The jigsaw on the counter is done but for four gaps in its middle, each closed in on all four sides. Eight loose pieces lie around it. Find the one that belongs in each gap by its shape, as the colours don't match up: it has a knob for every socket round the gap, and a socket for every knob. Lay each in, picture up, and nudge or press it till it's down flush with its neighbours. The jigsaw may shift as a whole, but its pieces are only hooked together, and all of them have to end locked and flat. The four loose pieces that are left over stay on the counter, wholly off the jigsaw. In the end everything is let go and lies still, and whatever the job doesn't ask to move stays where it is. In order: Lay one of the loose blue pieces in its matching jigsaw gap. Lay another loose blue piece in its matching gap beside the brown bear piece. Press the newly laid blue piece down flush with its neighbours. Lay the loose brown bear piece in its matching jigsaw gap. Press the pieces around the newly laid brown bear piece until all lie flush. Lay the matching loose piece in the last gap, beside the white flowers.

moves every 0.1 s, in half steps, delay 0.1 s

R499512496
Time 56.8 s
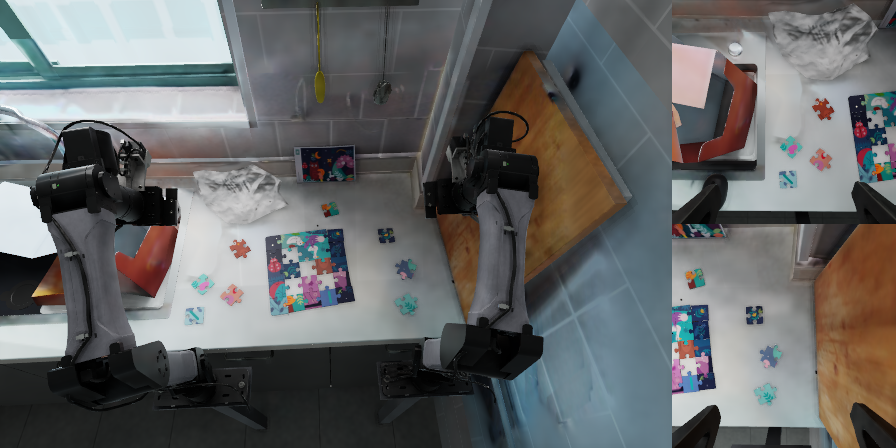C557 R559658365497591542600501504092 L410653358496588548600502505092

R497522492
R493546481489512500500
R490556472483524500500
R489570463468544500500
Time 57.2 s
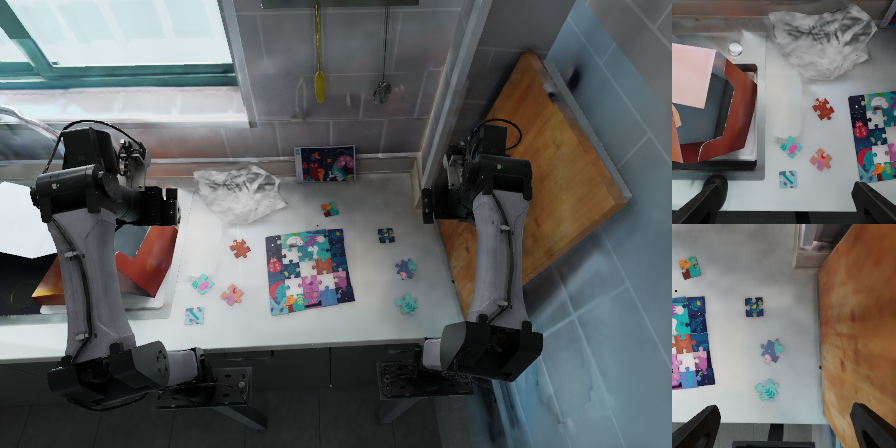C557 R557665364496593536600503502092 L410653358496588548600502505092

R493584456456560501500
R498594452446576504500
R499608443439586508500
R498612435451594511500
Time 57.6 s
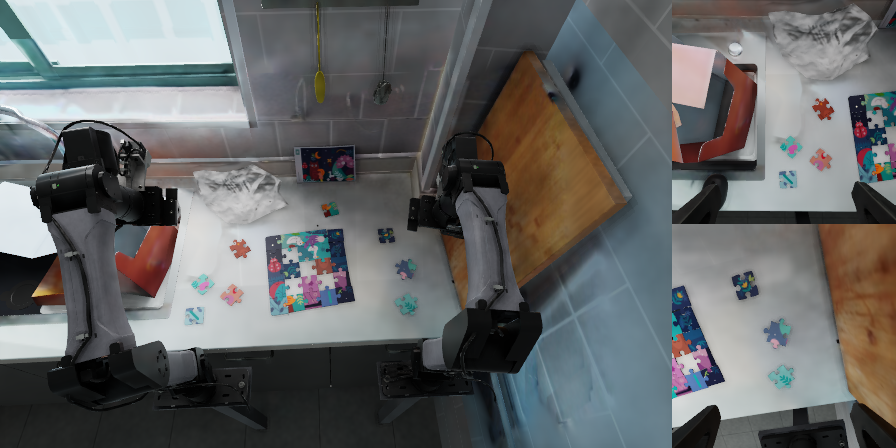C557 R554678360499598518597505477092 L410653358496588548600502505092

R495608430465598508500
R490606434480598503500
R486598448496596499500
R485586457505586496500
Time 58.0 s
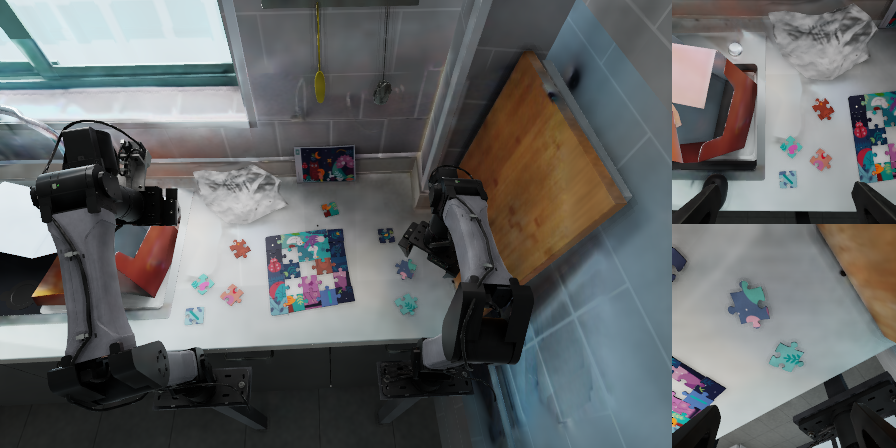C557 R553699348498600495578498437092 L410653358496588548600502505092

R486578465509576495500
R486566473509556497500
R488558477508538497500
R492538484508524497500
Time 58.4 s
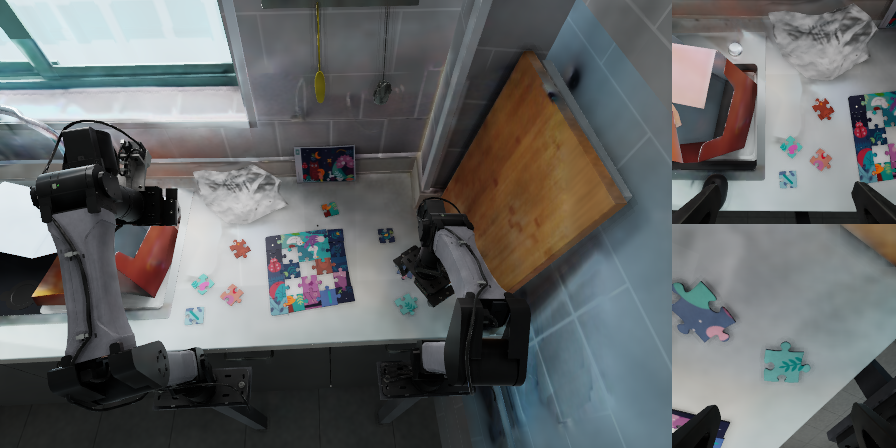C557 R551713341498600496553498415092 L410653358496588548600502505092

R494524487506514498500
R497508492504510499500
R500502494501506497500
R501498491
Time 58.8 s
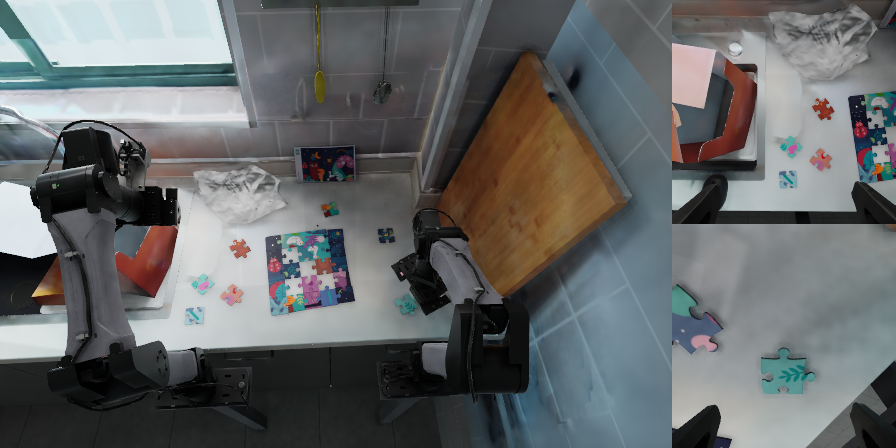C557 R549717340498600499547500412092 L410653358496588548600502505092

R502498487
R501498485
R503498484
R504498486
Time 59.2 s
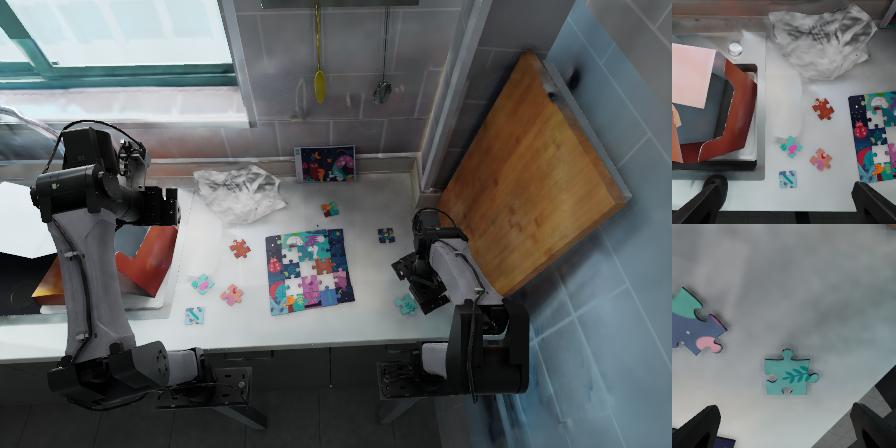C557 R549717340498600500547501412092 L410653358496588548600502505092

R504498486
R504500486
R504500486
R502500489
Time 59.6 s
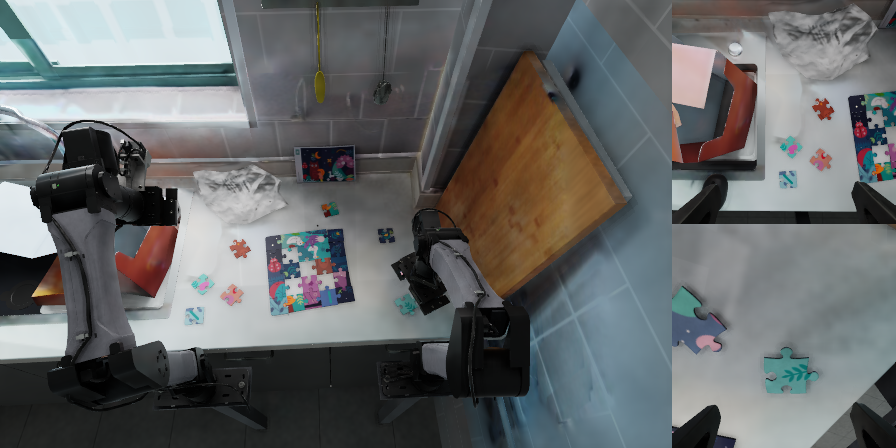C557 R549717340498600500546501411092 L410653358496588548600502505092

R504500492
R503500497
hold
hold
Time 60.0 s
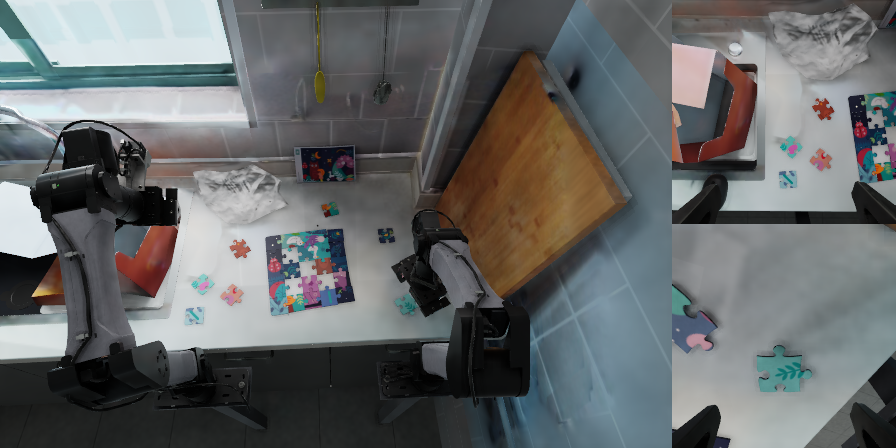C557 R549717338499600498546499411092 L410653358496588548600502505092

hold
hold
R496504499500500500480
R492508496500502500480
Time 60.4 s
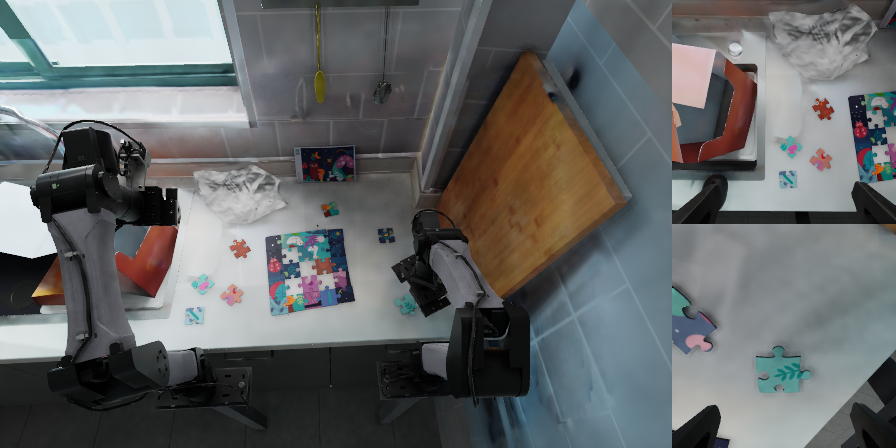C557 R550717338499600498546499411088 L410653358496588548600502505092

R488520496500502500489
R489530498
R491540505504504501500
R493544517509504501500
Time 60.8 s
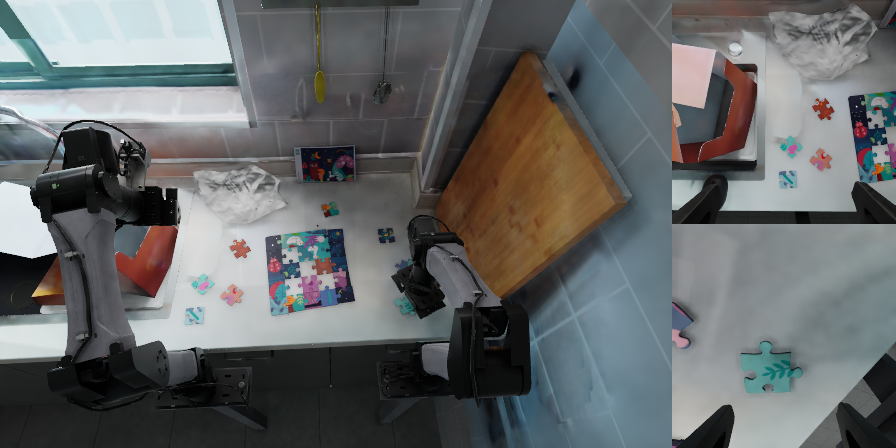C557 R548720335499600495546495411073 L410653358496588548600502505092

R496542525511504500500
R497540529509502501500
R497532529509502501500
R497526527509502501500
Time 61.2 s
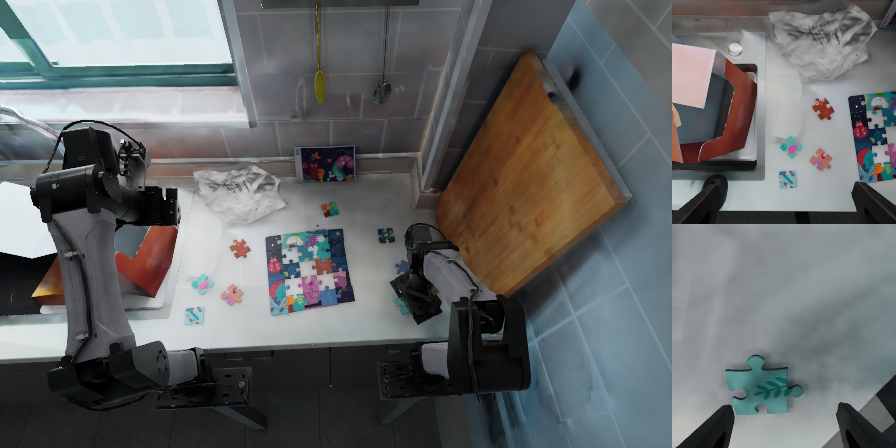C557 R548726334499600495545496411073 L410653358496588548600502505092

R498518524509502501500
R497514522509500501500
R498510520506500500500
R498508518
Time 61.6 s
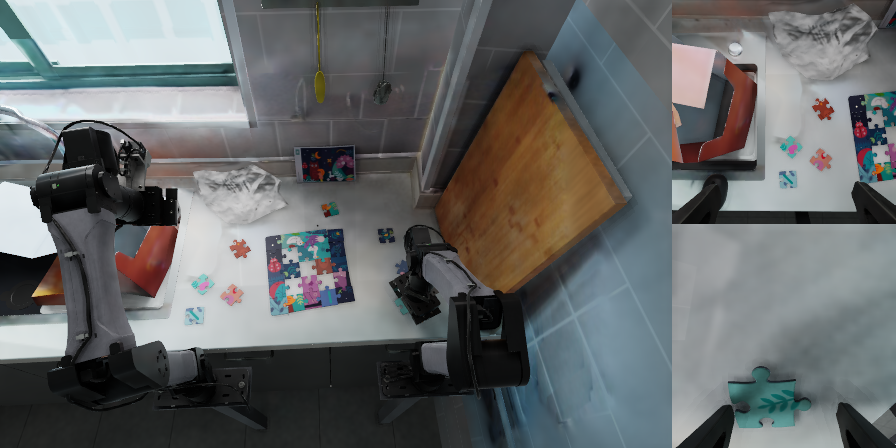C557 R548728335499600497545497411073 L410653358496588548600502505092

R497506516
R497506516
R498504513
R500502511
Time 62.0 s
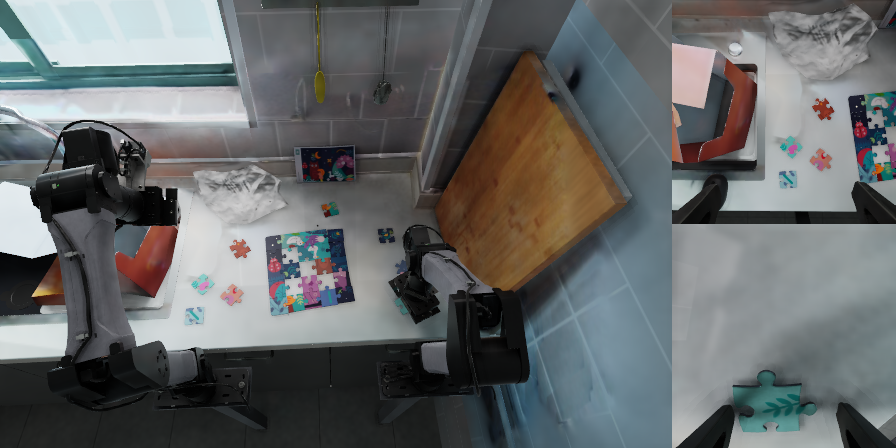C557 R548729336499600497545498411073 L410653358496588548600502505092

R500500506
hold
hold
hold
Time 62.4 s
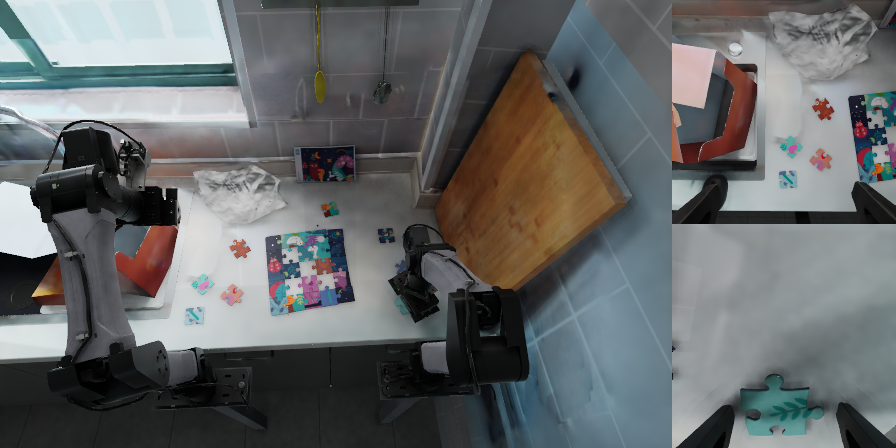C557 R548729337499600499545499411073 L410653358496588548600502505092

hold
R500500500500500500495
R500500500500500500495
R500500500500500500492
R500500500501500502492
R500500500501500502492
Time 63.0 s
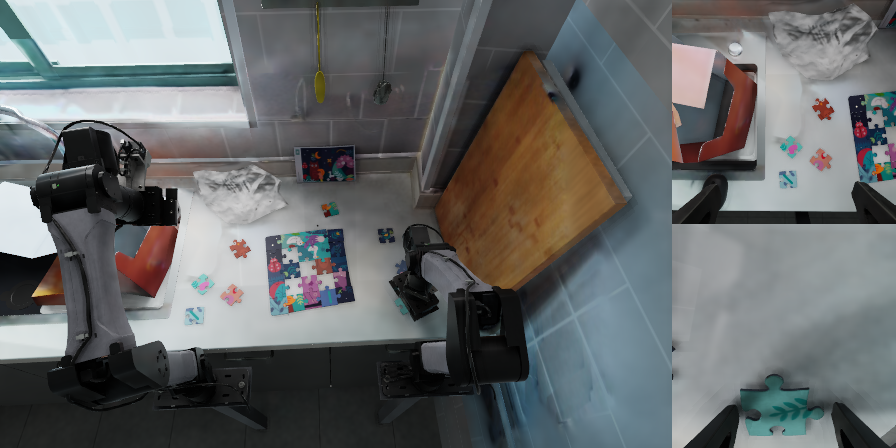C557 R548729337499600499545499411065 L410653358496588548600502505092

R500500500501500502492
R498500501501500502492
R498500501501500502492
R498500501501500502492
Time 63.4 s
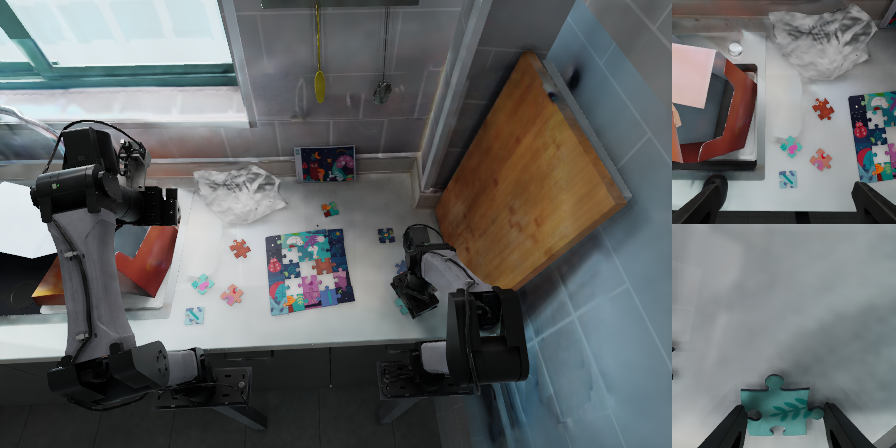C557 R548729337500600499545499411053 L410653358496588548600502505092

R498500501501500502492
R498500501501498502495
R498500501501500502495
R498488501501500502506
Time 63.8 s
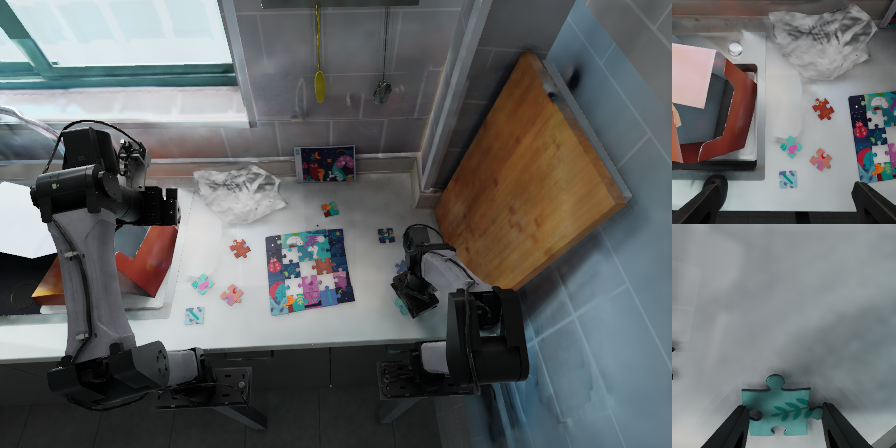C557 R548729337500600499545499411052 L410653358496588548600502505092

R498476501
R492444501500490500500
R488410502500480500500
R463394504498454501500
R443398494494430500500
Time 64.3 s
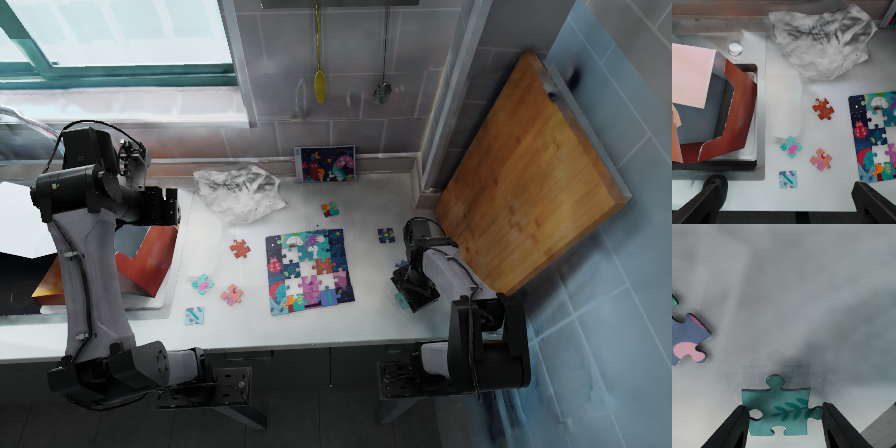C557 R546722340499600503549503413052 L410653358496588548600502505092

R421430485489410498500
R411456482486400496500
R406480486487396494500
R405490495489396493500
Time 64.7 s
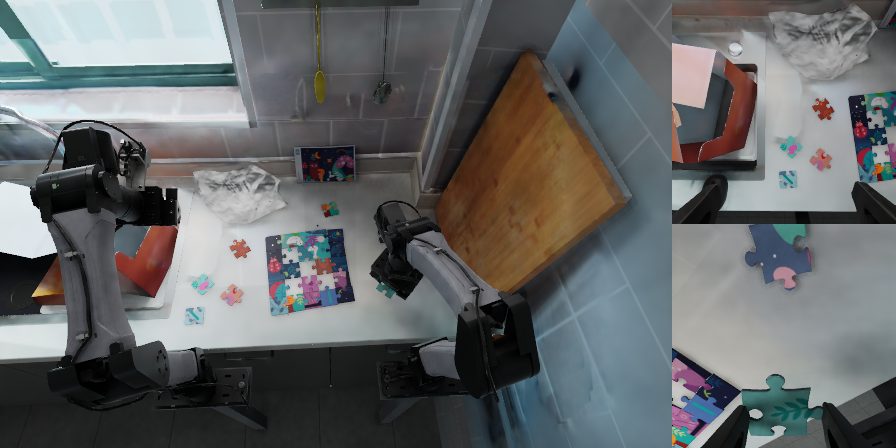C557 R532711342498600503582503443052 L410653358496588548600502505092

R402494504492398496500
R398494512495400498500
R400504516497416499500
R400512518500432500500
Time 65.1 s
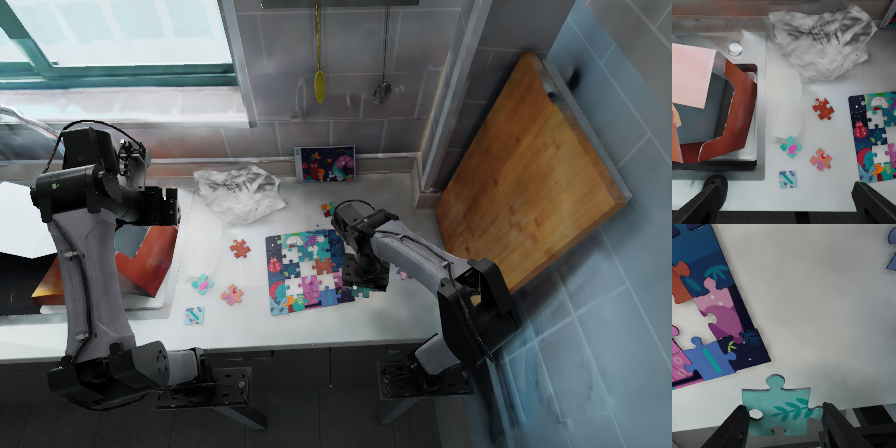C557 R515712343501600498600499490052 L410653358496588548600502505092

R414520520501458502500
R422526521503476503500
R441520520503490503500
R455514518503494503500
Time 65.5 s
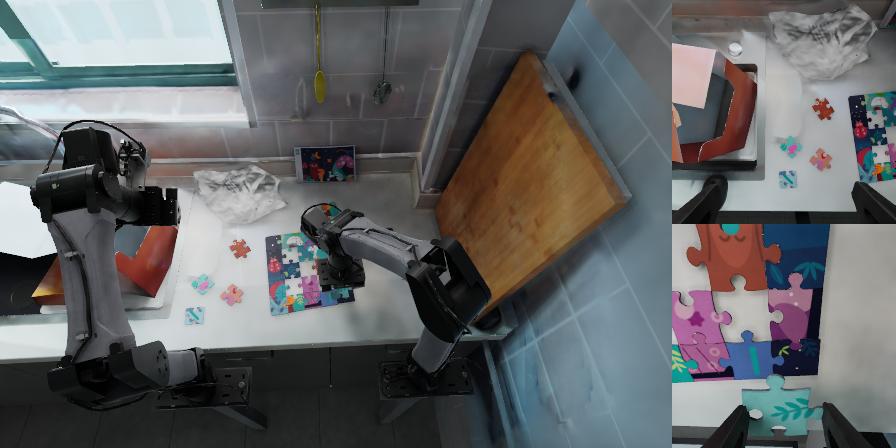C557 R503717344502600497599498513052 L410653358496588548600502505092

R469502515
R479496512
R484494510
R488494508
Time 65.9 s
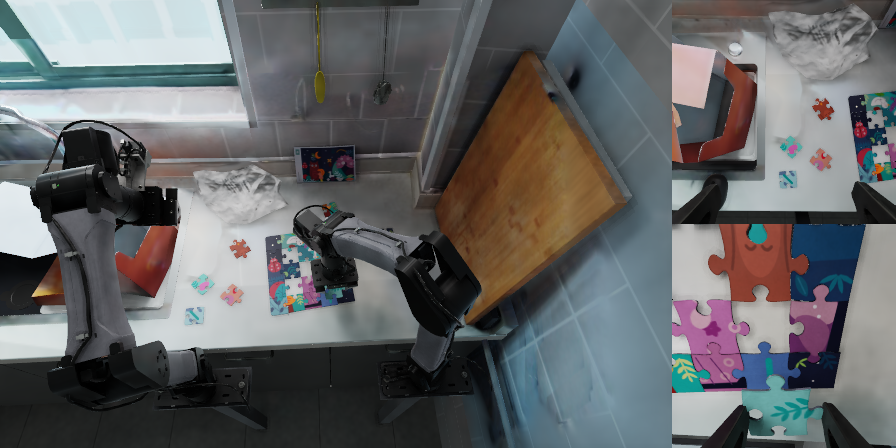C557 R500719345502600497599499515052 L410653358496588548600502505092

R487494506
R489496506
R494498502
hold
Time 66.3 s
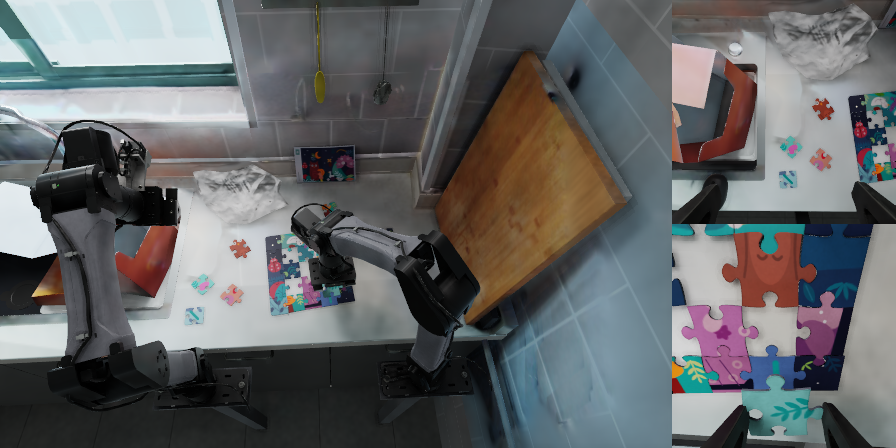C557 R499718346501600498599499516052 L410653358496588548600502505092

hold
hold
R495502510
R490504520
R485514531500502500500
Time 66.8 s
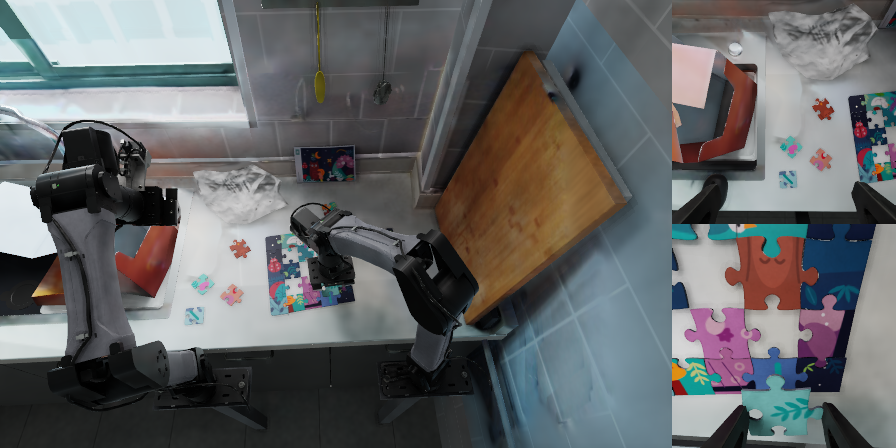C557 R498718347501600498599499515052 L410653358496588548600502505092

R485520537
R488526532
R492526530501502502500
R497522522
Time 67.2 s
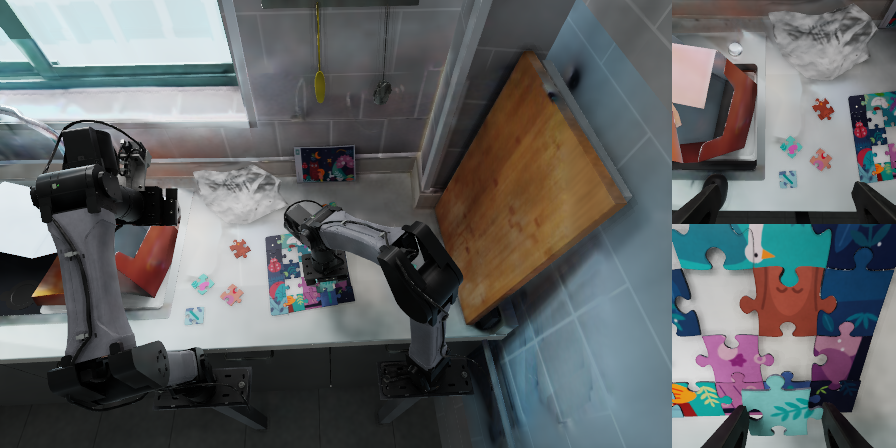C557 R494721351502600497599499515052 L410653358496588548600502505092

R500516517
R500508513
R501506510
R505504509
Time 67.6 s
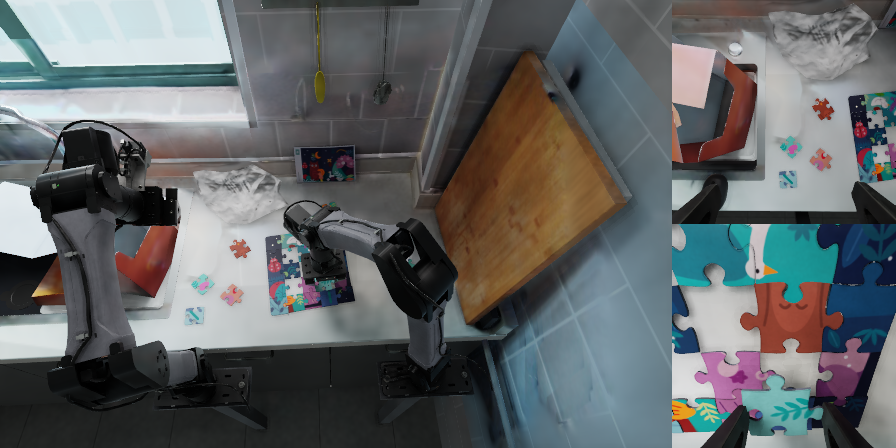C557 R494723352501600498599499514052 L410653358496588548600502505092

R505504507
R506504506
R506504506
R506504504
R503504501
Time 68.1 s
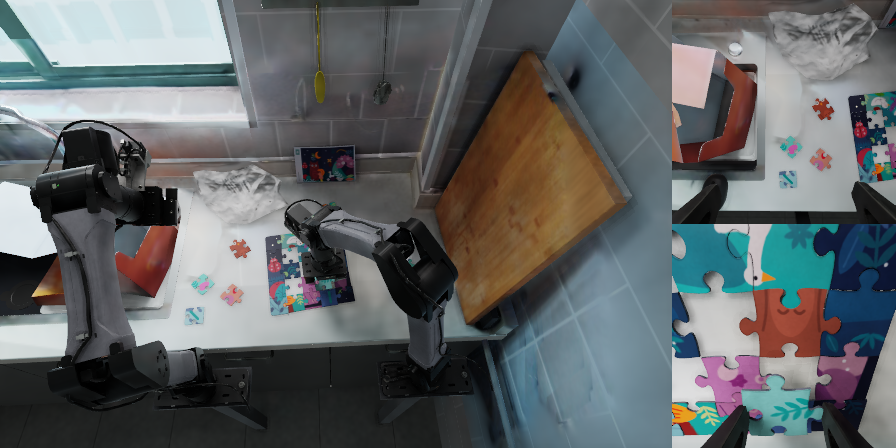C557 R494724353501600498599500513052 L410653358496588548600502505092

hold
hold
hold
hold
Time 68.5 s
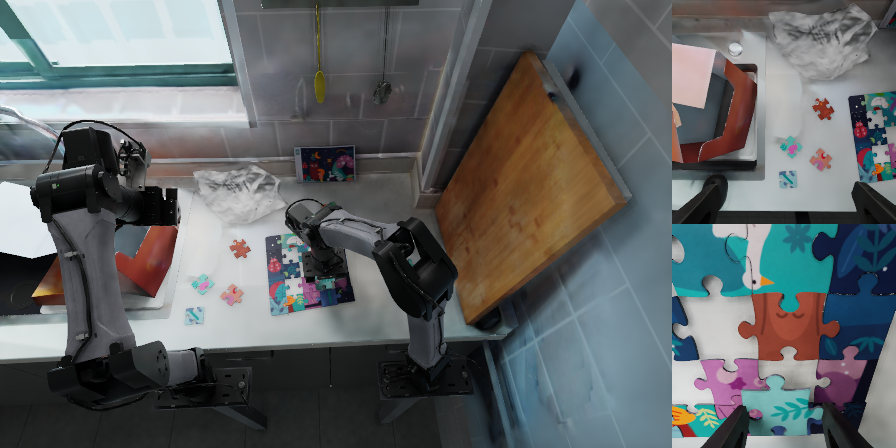C557 R494724354500600498599500514052 L410653358496588548600502505092

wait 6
R504502501
R508504504
R511508507
R512512509
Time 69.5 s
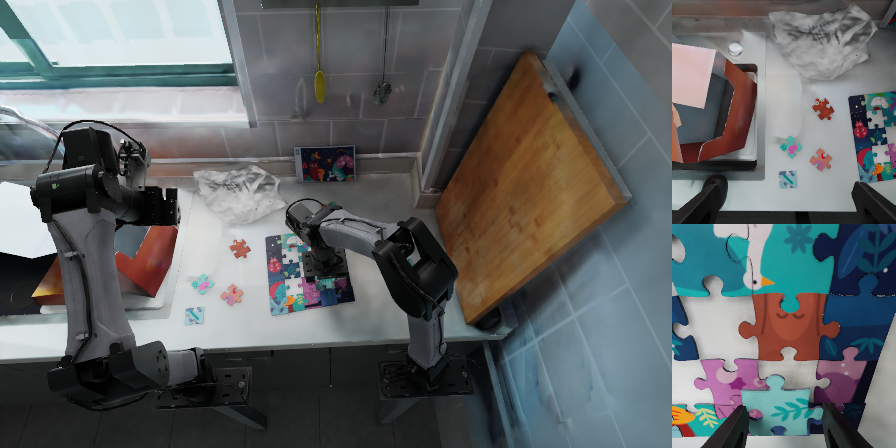C557 R494724354500600498599500514052 L410653358496588548600502505092

R511516507
R508516506
R505514502
R503512503
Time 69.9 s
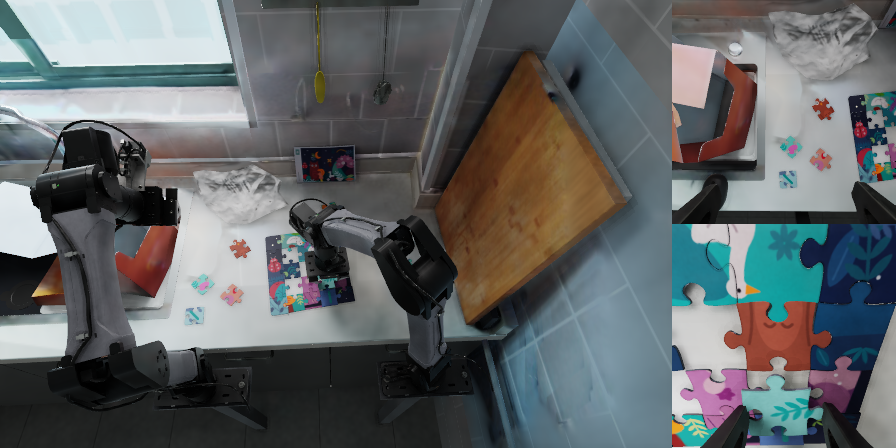C557 R496726355501600498599500514052 L410653358496588548600502505092

R501512504
R501512504
R501510502
R503506501
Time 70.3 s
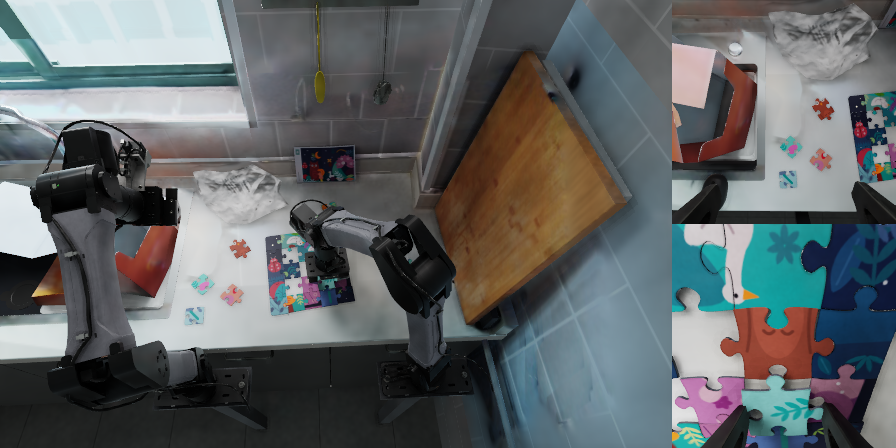C557 R496727355500600498599500514052 L410653358496588548600502505092

R503504501
R503504501
R504504499
R504504499
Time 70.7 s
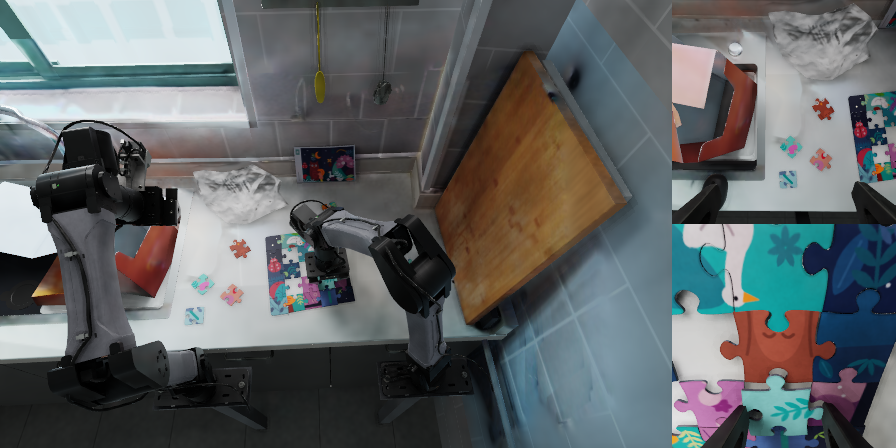C557 R496728355500600498599500514052 L410653358496588548600502505092

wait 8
R500488500
R500478500
R500472500
R500468500
R498472501
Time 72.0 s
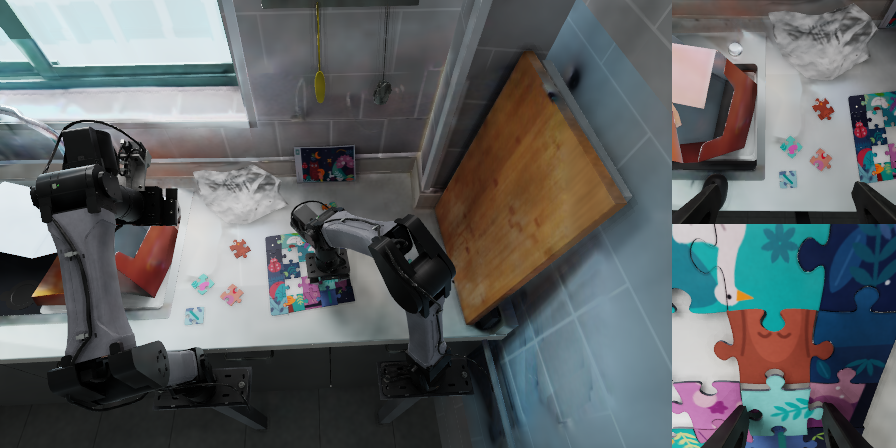C557 R496728355501600498599500514052 L410653358496588548600502505092

R497478503
R497484503
R497488503
R497492503
R497496503
R497498503
R497500503
R497500503
hold
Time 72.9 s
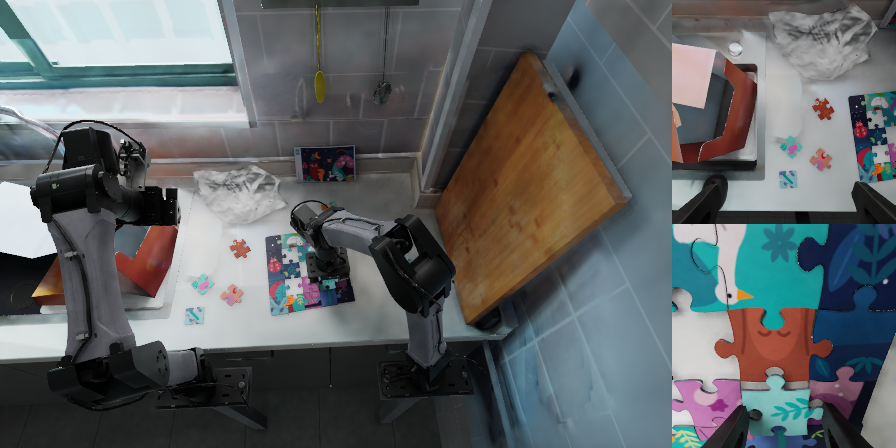C557 R496728355501600498599500514052 L410653358496588548600502505092

R499502503
hold
hold
hold
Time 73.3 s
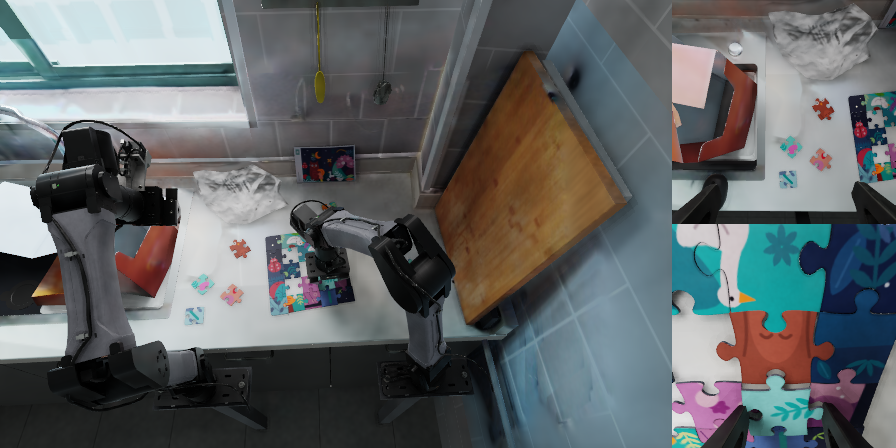C557 R496728355501600498599500514052 L410653358496588548600502505092

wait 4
R500490500
R500478500
R500474500
R500468500
R500472500
R498478501
R498486501
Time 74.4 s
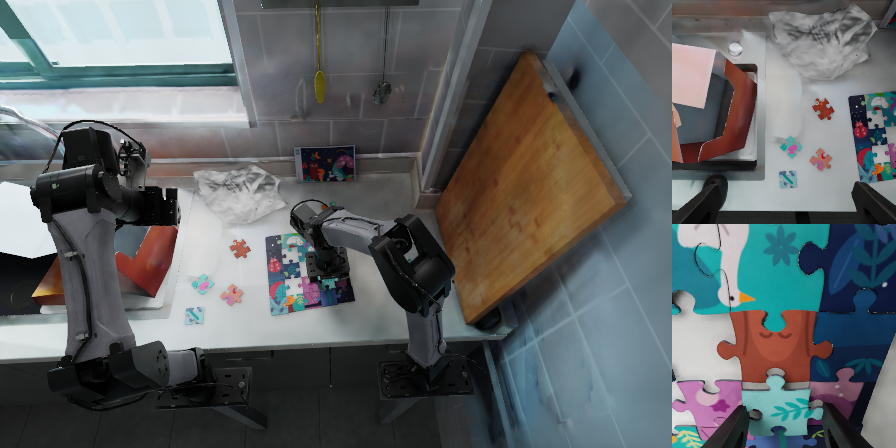C557 R496728355501600498599500514052 L410653358496588548600502505092

R498490501
R498494501
R498496501
R498498501
R498500501
R498502501
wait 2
R500502500
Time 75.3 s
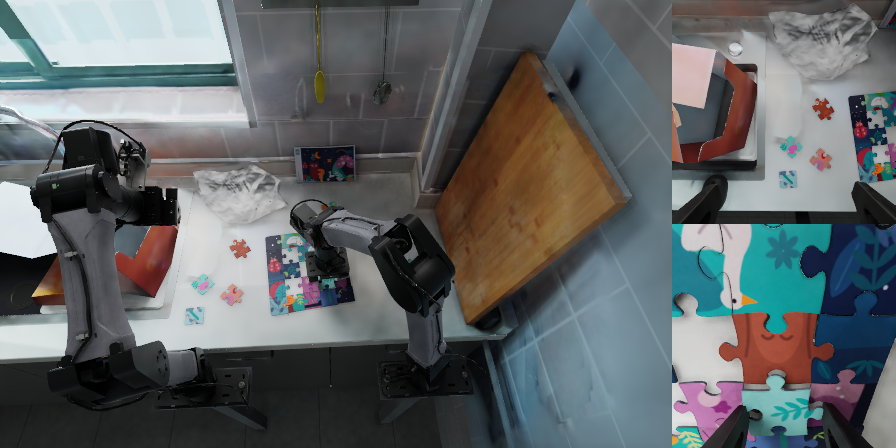C557 R496728356500600498599500514052 L410653358496588548600502505092

R501502497
hold
hold
hold
hold
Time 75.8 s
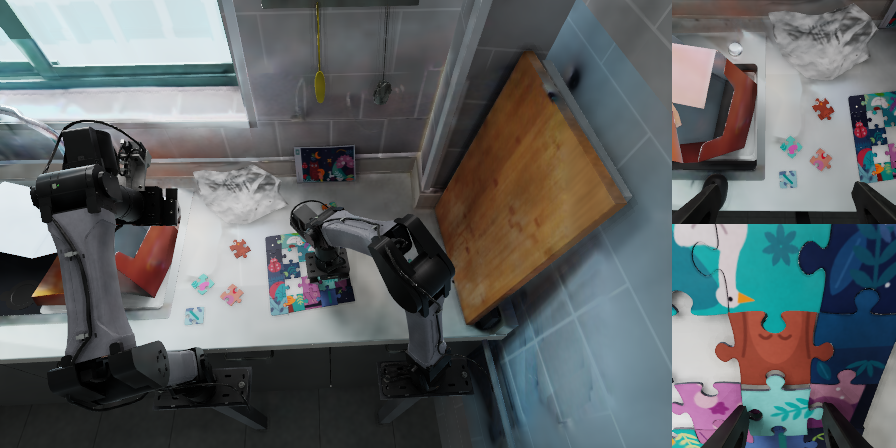C557 R496728355501600498599500514052 L410653358496588548600502505092

hold
R498488501
R498478501
R500472500
R500468500
R498472501
R497476503
R497482503
R497488503
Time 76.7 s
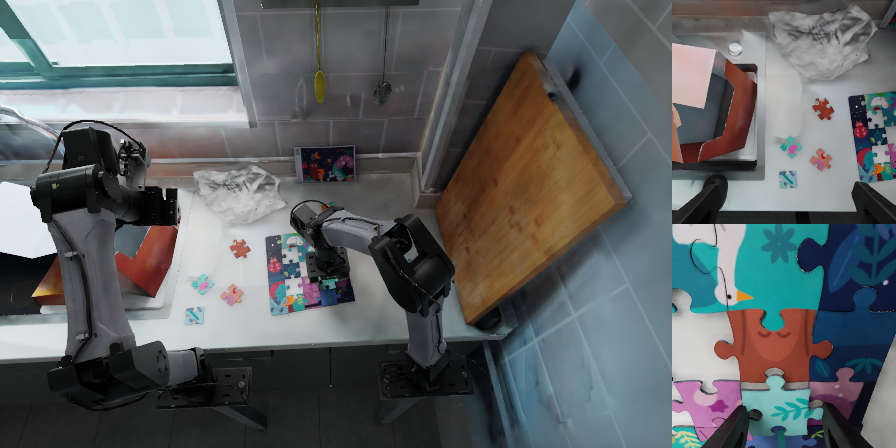C557 R496728355501600497599499514052 L410653358496588548600502505092

R497490503
R497494503
R497496503
R497498503
R497500503
R497500503
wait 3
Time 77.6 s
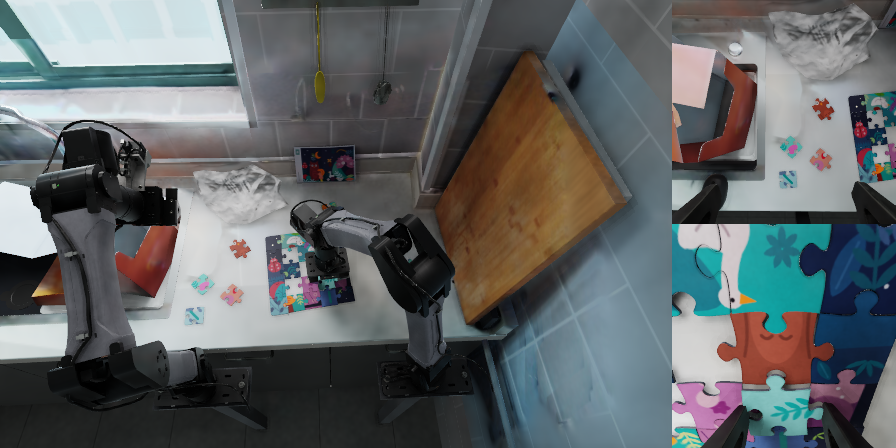C557 R496728356501600498599500514052 L410653358496588548600502505092

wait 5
R500500500500500500514
R500498500500500500511
R500494500500500500506
R500488500
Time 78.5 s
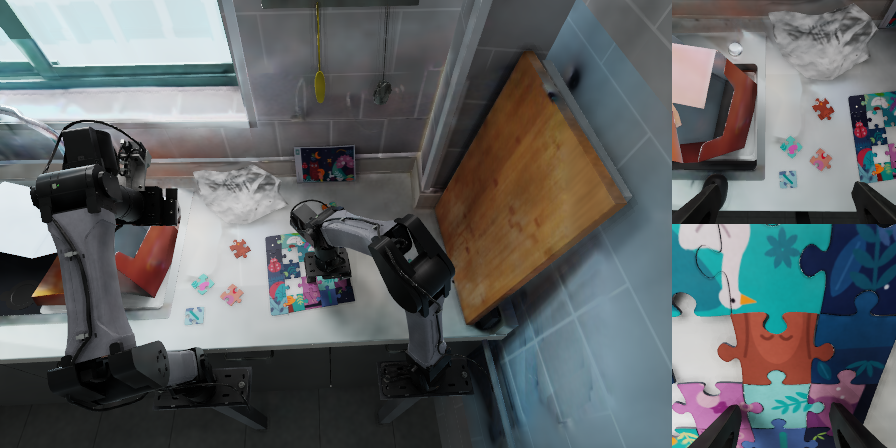C557 R496728356501600498599500514063 L410653358496588548600502505092

R500480500
R500472500
R500468500
R500464500
R500468500
R500470500
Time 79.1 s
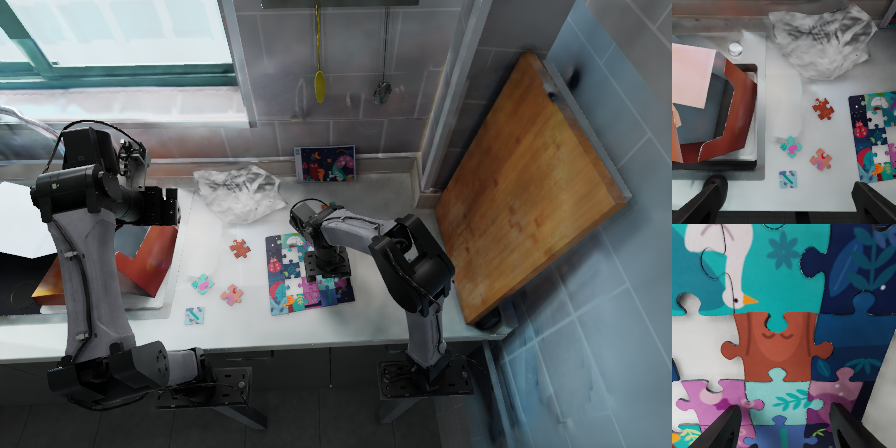C557 R496727356501600498599500514063 L410653358496588548600502505092

R500472500
R500472500
R500474500
R500474500
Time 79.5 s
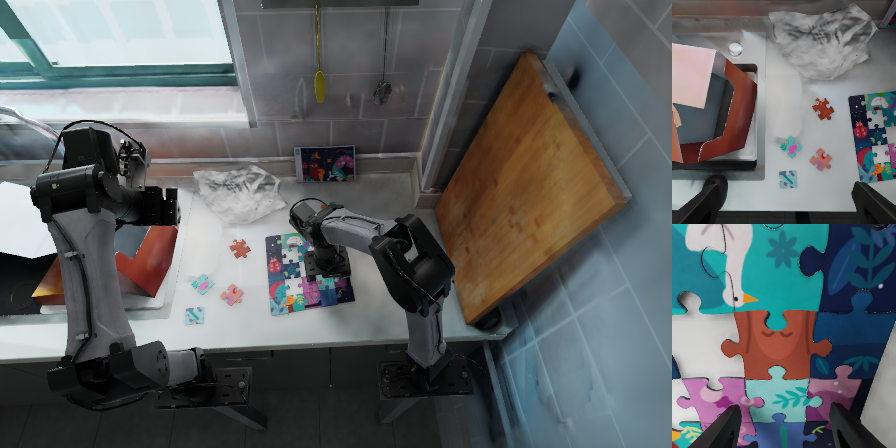C557 R496727356501600497599499514063 L410653358496588548600502505092

R498476501
R500480500
R500486500
R500494500
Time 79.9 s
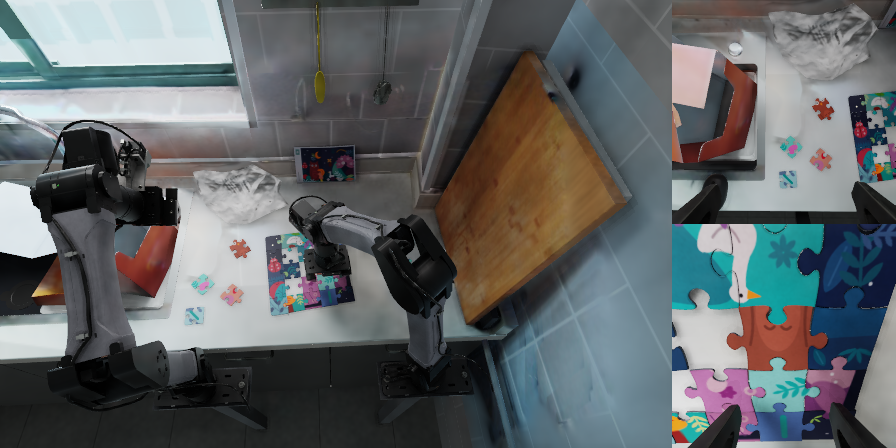C557 R496724356501600498599500514063 L410653358496588548600502505092

hold
hold
hold
R501486502500502500509
R503472501500502500509
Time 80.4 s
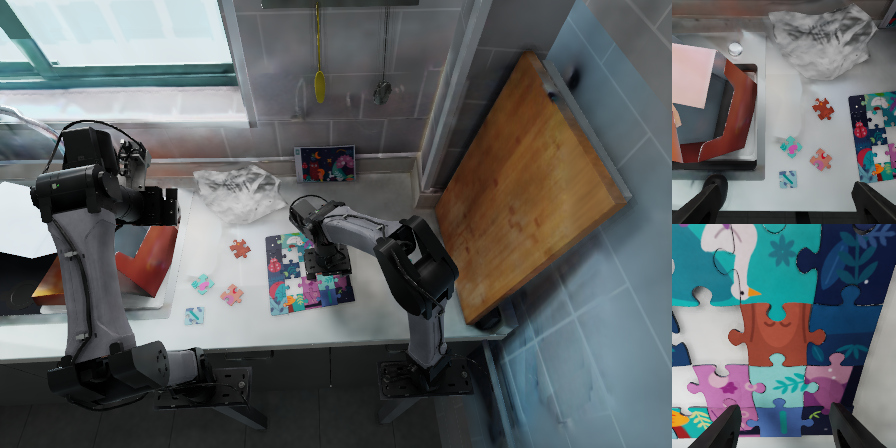C557 R496723356501600498599500514064 L410653358496588548600502505092

R527446505500512500506
R556426508500522500500
R605438514499540498500
R639460517497552499500
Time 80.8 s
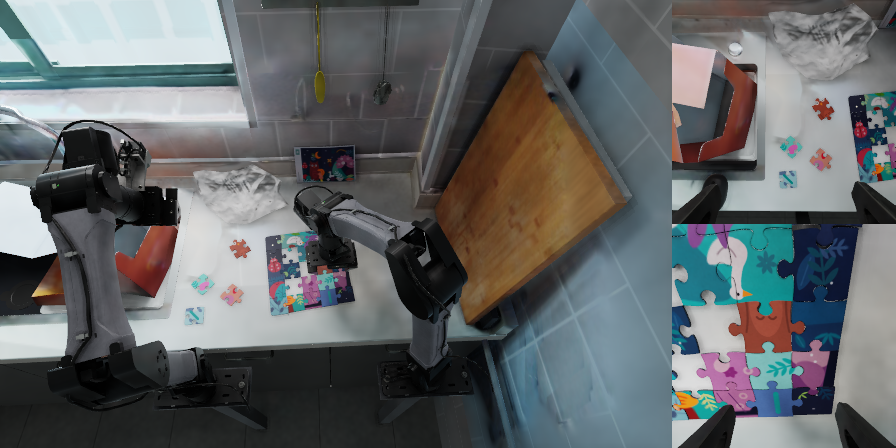C557 R500715358499600500600501509071 L410653358496588548600502505092

R659490512494560496500
R665514504490562495500
R649528501490554495500
R633534505493546498500
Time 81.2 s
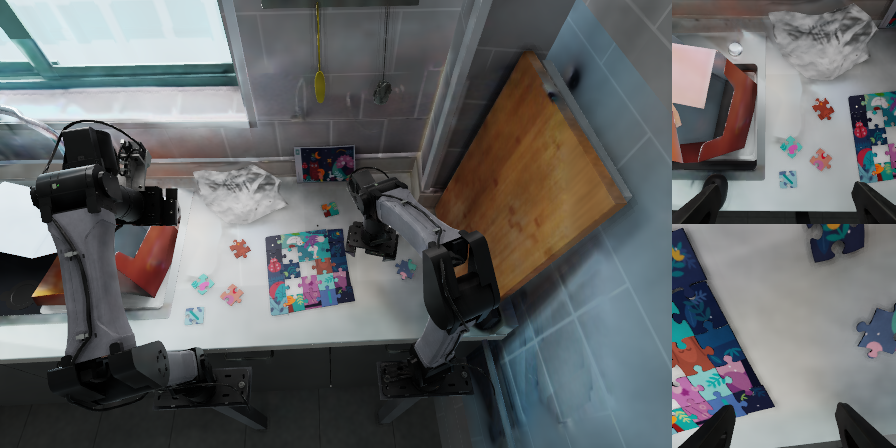C557 R525710363499600501597501476071 L410653358496588548600502505092

R605540504495530498500
R583546507497516499500
R552542509
R536542511
